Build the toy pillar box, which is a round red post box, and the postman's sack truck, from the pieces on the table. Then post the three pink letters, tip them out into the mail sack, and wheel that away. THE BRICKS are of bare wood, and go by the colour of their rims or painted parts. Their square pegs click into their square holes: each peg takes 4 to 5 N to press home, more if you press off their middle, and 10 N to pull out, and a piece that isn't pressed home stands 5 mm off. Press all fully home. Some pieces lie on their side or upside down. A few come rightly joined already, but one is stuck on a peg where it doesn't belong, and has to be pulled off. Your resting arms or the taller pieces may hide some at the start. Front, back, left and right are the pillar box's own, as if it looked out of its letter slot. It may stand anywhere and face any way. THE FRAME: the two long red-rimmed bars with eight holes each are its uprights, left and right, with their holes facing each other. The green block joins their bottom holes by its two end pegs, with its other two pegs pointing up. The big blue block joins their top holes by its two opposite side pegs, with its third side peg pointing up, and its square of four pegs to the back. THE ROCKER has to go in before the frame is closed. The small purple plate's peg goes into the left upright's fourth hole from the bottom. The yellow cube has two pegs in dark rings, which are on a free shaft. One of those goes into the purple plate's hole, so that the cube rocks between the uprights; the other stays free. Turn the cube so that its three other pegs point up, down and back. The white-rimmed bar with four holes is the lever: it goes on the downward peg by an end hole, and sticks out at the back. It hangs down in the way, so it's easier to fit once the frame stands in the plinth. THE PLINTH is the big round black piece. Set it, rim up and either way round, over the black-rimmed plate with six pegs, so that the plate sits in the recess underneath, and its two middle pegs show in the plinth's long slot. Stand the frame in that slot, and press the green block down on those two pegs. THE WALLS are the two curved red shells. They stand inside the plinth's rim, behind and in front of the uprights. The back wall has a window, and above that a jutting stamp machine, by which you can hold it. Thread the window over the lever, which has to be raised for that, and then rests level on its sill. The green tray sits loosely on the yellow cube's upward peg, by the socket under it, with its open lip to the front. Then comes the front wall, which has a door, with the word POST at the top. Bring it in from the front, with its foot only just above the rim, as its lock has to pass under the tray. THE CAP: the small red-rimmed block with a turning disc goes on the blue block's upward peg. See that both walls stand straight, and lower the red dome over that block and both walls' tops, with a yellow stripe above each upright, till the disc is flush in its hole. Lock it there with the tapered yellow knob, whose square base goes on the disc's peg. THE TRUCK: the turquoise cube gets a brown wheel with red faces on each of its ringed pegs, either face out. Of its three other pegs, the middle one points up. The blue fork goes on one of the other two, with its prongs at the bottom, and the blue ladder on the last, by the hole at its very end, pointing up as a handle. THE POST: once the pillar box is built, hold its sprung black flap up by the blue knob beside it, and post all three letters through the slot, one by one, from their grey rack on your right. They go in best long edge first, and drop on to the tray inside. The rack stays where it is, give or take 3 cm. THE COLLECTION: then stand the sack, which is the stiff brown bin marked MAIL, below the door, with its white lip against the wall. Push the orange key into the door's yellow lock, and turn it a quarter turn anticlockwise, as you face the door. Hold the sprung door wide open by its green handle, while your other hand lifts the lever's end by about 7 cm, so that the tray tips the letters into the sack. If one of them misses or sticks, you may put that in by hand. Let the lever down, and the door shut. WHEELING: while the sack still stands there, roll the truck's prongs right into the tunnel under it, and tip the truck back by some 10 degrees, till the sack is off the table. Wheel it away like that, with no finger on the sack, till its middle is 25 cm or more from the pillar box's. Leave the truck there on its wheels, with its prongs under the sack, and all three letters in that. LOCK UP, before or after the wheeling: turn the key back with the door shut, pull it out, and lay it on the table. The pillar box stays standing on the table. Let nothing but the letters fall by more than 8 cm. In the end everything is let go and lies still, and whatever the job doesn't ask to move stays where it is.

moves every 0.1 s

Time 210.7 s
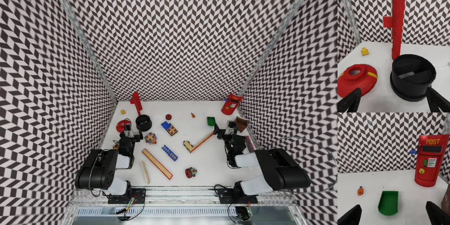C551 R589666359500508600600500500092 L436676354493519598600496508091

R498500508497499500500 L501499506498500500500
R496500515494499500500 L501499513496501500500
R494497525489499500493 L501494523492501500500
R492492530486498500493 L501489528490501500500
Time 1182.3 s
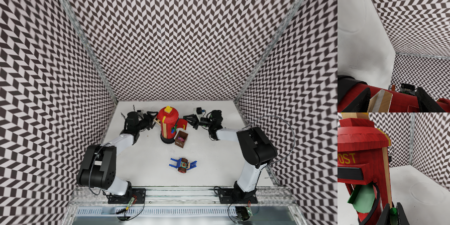C551 R521653361403501525525500597011 L479659367569525568517403518065

L497527499
L499526499
L501525498
L501525498
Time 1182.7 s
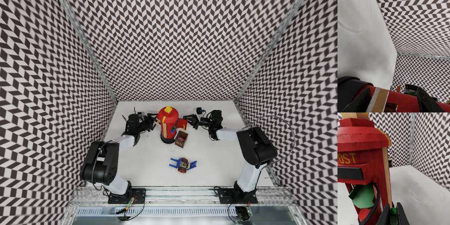C551 R521653361403501525525500597011 L479665367569525568517403518065

L500524498
L499521498
L499520498
L500519498
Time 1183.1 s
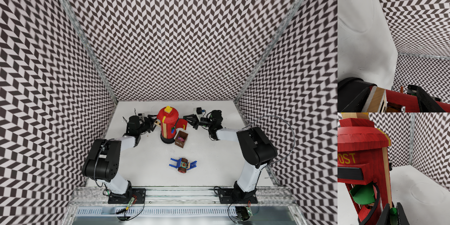C551 R521653361403501525525500597011 L479668367569524568517403518065

L500518498
L499518498
L499518498
L499519498
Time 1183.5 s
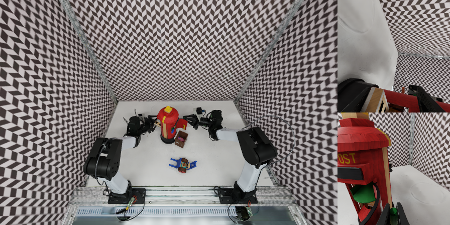C551 R521653361403501525525500597011 L479669367569524568516403517065

L499519497
L499517497
L499515497
L499515498
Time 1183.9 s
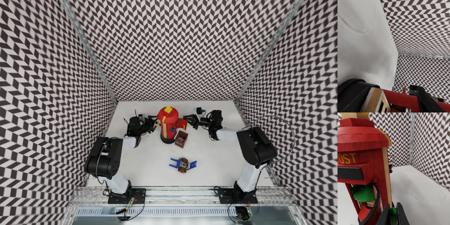C551 R521653361403501525525500597011 L479670367569524569516403517065

L499515497
L499513498
L499509498
L499509498
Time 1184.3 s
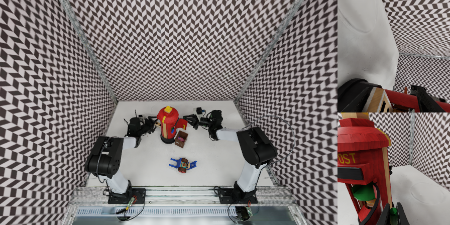C551 R521653361403501525525500597011 L479671367569524569516403517065

L499509498
L499509498
L499510498
L499510498
L499510498
L499510498
L499510498
L500509498
